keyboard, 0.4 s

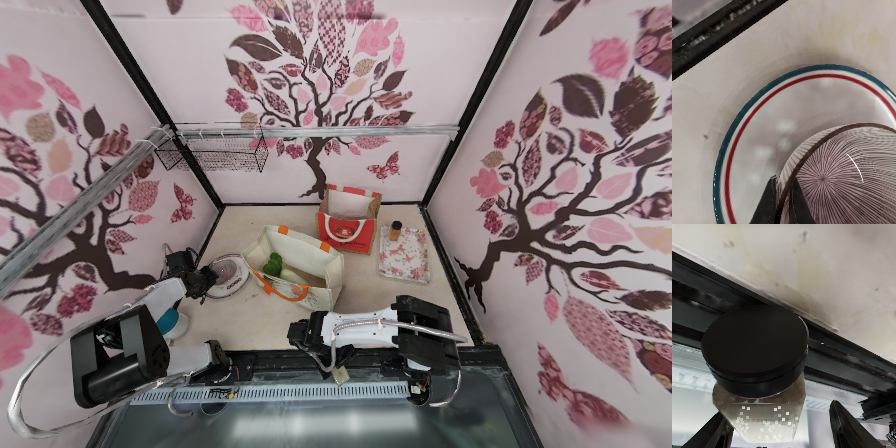R 10 753 57, 19 94 -27, 85 -2 52, 69. L -500 746 325, -21 88 43, 63 -22 75, 7. Camera 799, 0 77 64, 100 0 0

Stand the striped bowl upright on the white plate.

R> d1 f9 x40 L> d1 f7 w1 z26
